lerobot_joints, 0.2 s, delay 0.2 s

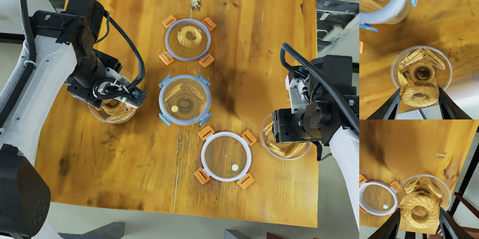R joints 0 93 68 -58 -1 -8, 313 -227 101, 14 2 -99, 14 -99 0, 57. L joints -6 115 95 -72 7 107, 371 174 96, -4 -11 -99, -92 39 -1, 57. Camera 155 2 782, 23 1 -97, 7 -100 1
{"right_j1.pos": 0.0, "right_j2.pos": 92.9, "right_j3.pos": 68.4, "right_j4.pos": -58.2, "right_j5.pos": -0.7, "right_j6.pos": -8.0, "right_grip.pos": 63, "left_j1.pos": -5.5, "left_j2.pos": 114.6, "left_j3.pos": 95.0, "left_j4.pos": -72.4, "left_j5.pos": 7.0, "left_j6.pos": 107.5, "left_grip.pos": 62}

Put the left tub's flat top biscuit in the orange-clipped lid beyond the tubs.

{"right_j1.pos": 11.3, "right_j2.pos": 104.9, "right_j3.pos": 86.6, "right_j4.pos": -55.3, "right_j5.pos": -0.3, "right_j6.pos": -1.1, "right_grip.pos": 59, "left_j1.pos": -3.8, "left_j2.pos": 107.6, "left_j3.pos": 90.2, "left_j4.pos": -66.6, "left_j5.pos": 11.6, "left_j6.pos": 74.8, "left_grip.pos": 59}
